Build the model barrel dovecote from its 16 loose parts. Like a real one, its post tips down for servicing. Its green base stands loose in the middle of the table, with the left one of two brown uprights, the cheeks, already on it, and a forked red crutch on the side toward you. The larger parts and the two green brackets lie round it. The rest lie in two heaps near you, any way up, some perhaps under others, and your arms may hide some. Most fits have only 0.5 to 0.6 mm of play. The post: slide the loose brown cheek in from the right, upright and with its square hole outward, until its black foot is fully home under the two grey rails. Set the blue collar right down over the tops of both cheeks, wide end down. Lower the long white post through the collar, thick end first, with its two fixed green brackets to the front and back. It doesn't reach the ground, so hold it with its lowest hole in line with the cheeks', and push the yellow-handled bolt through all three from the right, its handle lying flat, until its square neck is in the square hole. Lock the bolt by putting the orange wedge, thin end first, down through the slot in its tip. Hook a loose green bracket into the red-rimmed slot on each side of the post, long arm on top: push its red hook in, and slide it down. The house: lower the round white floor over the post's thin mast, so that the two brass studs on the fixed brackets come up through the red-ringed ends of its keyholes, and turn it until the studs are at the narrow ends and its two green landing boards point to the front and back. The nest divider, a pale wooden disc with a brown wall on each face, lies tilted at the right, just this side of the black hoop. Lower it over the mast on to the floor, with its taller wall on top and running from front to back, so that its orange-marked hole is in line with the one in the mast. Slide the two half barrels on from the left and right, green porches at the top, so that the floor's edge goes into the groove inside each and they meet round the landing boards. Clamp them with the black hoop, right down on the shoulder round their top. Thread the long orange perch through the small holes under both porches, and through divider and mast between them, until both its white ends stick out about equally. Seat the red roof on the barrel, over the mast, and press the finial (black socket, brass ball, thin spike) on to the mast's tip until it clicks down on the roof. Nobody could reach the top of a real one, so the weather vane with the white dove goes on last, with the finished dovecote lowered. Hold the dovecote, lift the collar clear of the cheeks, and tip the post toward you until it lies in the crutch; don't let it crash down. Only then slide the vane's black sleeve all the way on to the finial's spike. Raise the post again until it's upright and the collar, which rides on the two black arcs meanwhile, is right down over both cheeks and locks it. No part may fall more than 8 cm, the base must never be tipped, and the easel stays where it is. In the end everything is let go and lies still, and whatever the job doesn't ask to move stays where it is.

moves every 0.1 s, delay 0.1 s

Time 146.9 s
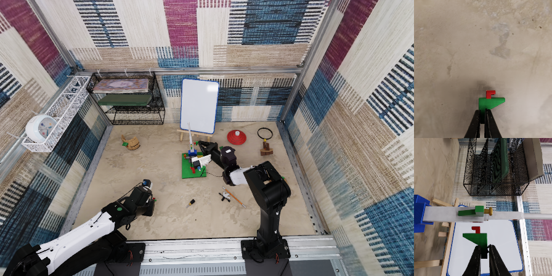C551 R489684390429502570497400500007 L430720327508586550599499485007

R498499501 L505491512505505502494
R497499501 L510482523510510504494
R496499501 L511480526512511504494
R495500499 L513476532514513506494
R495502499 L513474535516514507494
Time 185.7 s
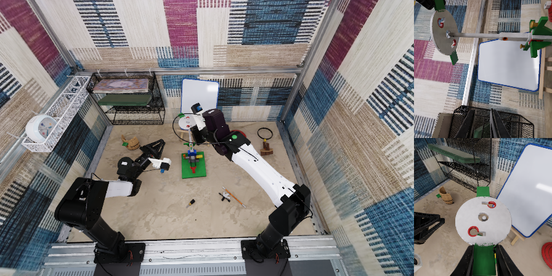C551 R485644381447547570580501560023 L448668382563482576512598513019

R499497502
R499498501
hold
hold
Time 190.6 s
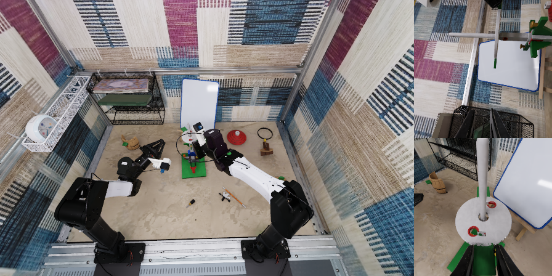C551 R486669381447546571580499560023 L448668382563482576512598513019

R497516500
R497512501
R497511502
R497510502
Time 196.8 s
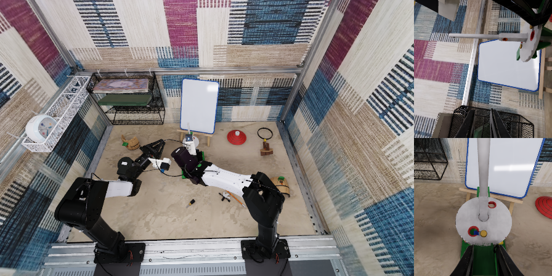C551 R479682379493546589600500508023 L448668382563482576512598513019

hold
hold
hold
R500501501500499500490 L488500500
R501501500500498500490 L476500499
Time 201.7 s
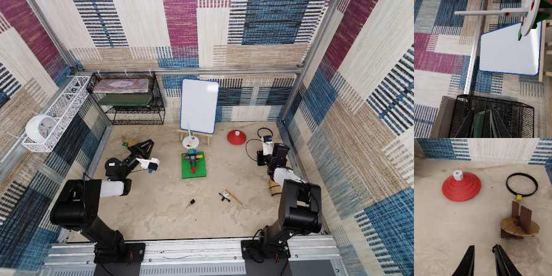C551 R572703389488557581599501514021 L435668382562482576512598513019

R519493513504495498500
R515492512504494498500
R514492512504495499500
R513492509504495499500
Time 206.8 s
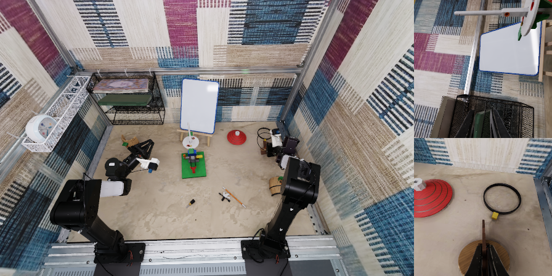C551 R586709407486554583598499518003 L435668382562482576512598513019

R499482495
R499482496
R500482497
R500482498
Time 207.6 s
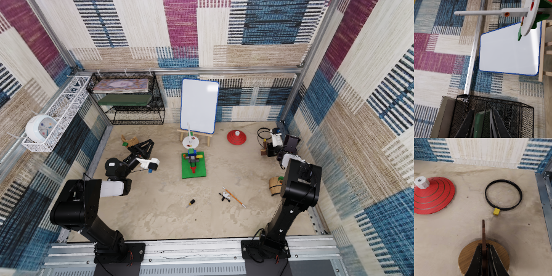C551 R586707405485558580598501518003 L435668382562482576512598513019

R501494503
R501496503
R501497502
R501497502
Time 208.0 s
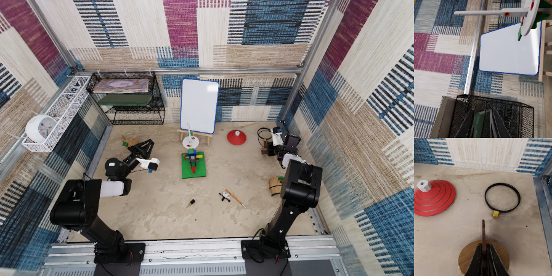C551 R586705405485557581598500518003 L435668382562482576512598513019

R501497502
R500498501
hold
hold
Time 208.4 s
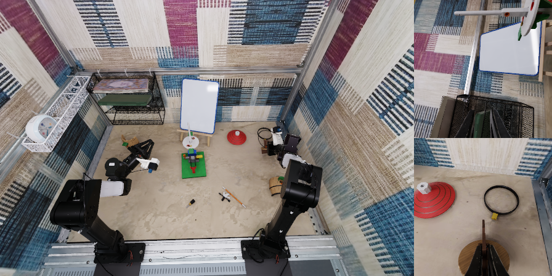C551 R586705405486555582598499518003 L435668382562482576512598513019

hold
hold
R485486508502500497498
R471470517505502494498
R456455522509502492498
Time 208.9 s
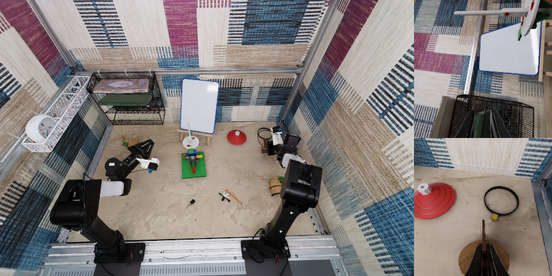C551 R584703406486555582598498518003 L435668382562482576512598513019

R451446522511502491498
R455446517512504493498
R460448514512506494498
R460449509512507496498
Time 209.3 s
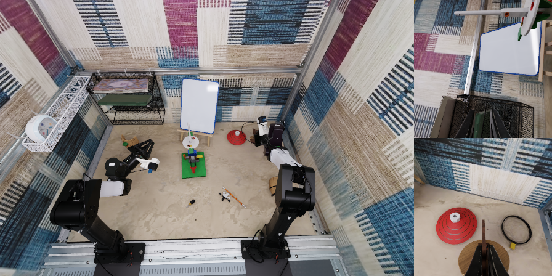C551 R565687413486546588597489521003 L435668382562482576512598513019

R459447506512507497498
R459444501513507498498
R460441498514507499498
R462442493514507501498
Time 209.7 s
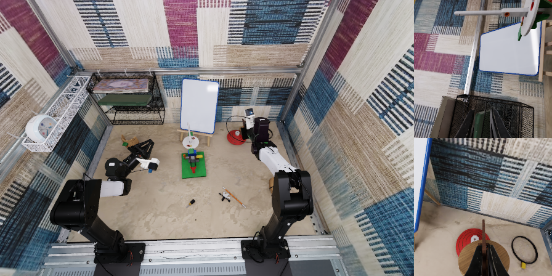C551 R548671414488535593597484519003 L435668382562482576512598513019

R463442490514507503498
R465442486514507505498
R465441483514507506498
R468440478514508507498
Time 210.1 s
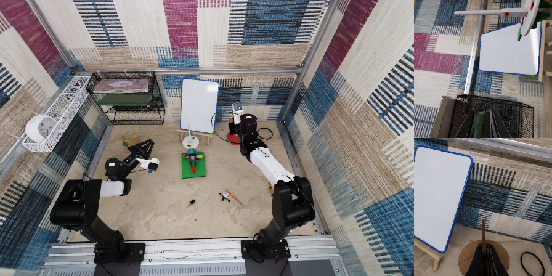C551 R531654410487522597597484517003 L435668382562482576512598513019

R469439475514508509498
R471439470514508510498
R473440468515508512498
R475451473513507510498
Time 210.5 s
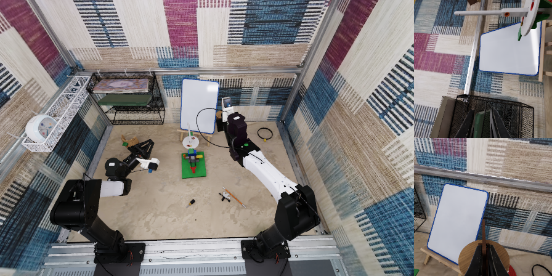C551 R517636400487507599598490514003 L435668382562482576512598513019

R476462480511507509498
R476470485510507507498
R483480491507506505498
R477489496506505503498
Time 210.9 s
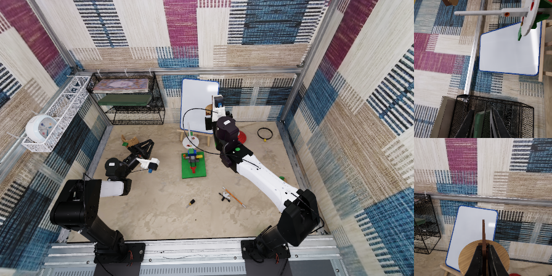C551 R506622392487493599599497513003 L435668382562482576512598513019

R470497500505505501498
R464502501504504499498
R460506498504504499498
R462505496505505499498
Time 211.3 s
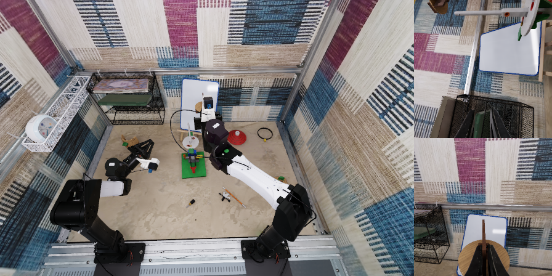C551 R495619389488487598599500513003 L435668382562482576512598513019

R474504498504505499498
R475505496503505499498
R478506496503506500498
R479506496502505500498
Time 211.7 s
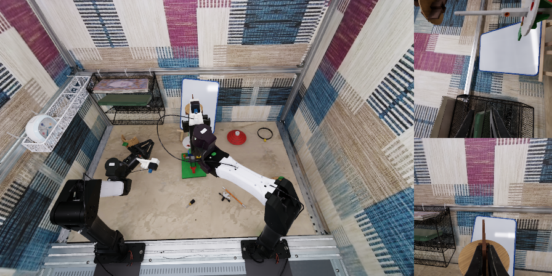C551 R486619387489482598599501512003 L435668382562482576512598513019

R481512497501504498498
R486516499500504498498
R490518501500504498498
R491522502499503497498
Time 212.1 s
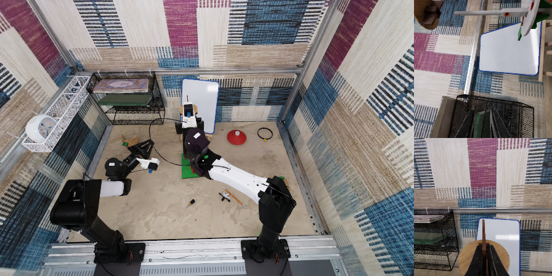C551 R481619385491479597599503510003 L435668382562482576512598513019

R493526503498503496498
R494530504498503495498
R493532504497502494498
R492533504497502494498
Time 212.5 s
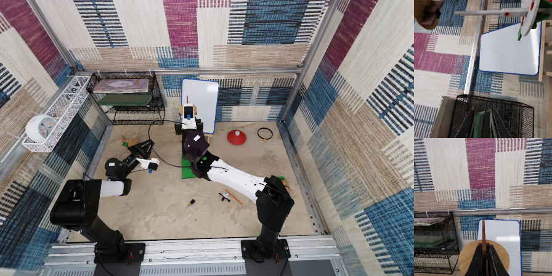C551 R481620384492477597599505509003 L435668382562482576512598513019

R492532504496502494498
R492531504497502494498
R492529504496502494498
R492527504496501494498
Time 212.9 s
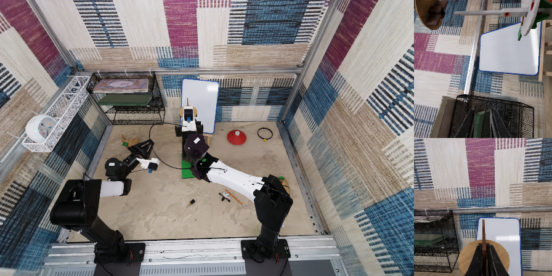C551 R481623384493477597599505509003 L435668382562482576512598513019

R492525504496501494498
R492524503496501494498
R492524503496501494498
R492524503496501494498
R493522503497501495498
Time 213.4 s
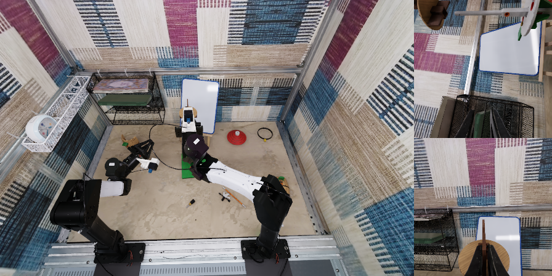C551 R480625384492478597600504509003 L435668382562482576512598513019

R496515503498501496498
R499506501
R501498500
R501496499
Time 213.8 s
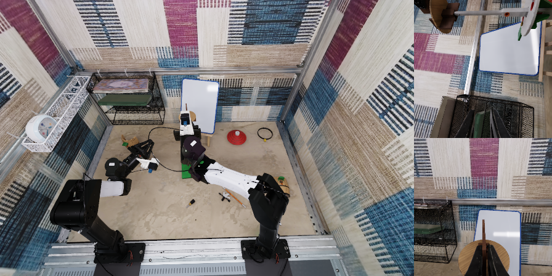C551 R479631385492481598600500508003 L435668382562482576512598513019

R501497499
R501497499
R501497500
R500497500
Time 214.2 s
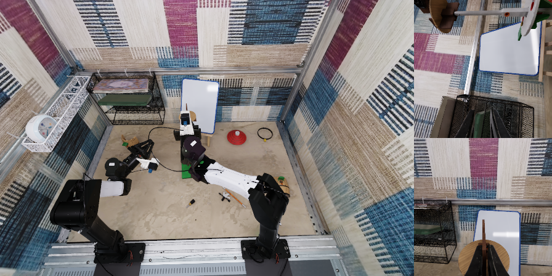C551 R479630385492480598600500508003 L435668382562482576512598513019

R500497500
R500498500
R500498500
R500498500
R500498498
R501499496
R501499496
R501499497
R502499498
R503499498
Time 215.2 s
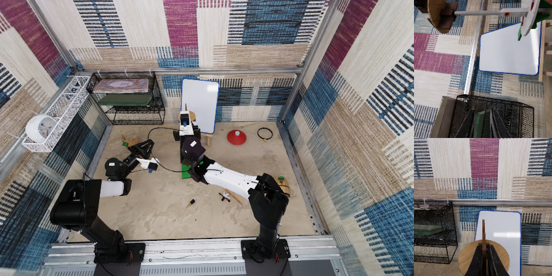C551 R478630385492480598600500508003 L435668382562482576512598513019

R502500498
R502500498
R502500498
R502499499
R502497499
R502496499
R502497499
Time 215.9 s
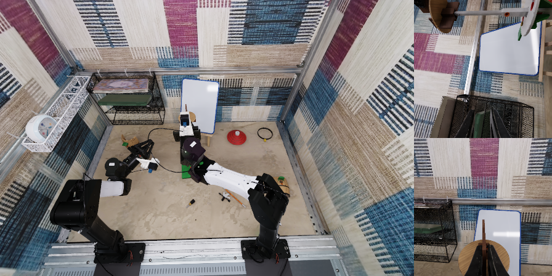C551 R478631385492481598600500508003 L435668382562482576512598513019

R502497499
hold
hold
hold
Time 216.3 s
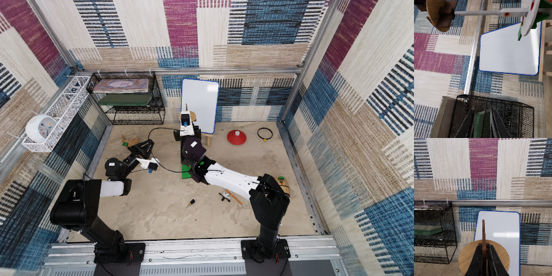C551 R479630384492480598600500508003 L435668382562482576512598513019

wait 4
R500504501
R500507502
R500508502
R501508502
R501509503
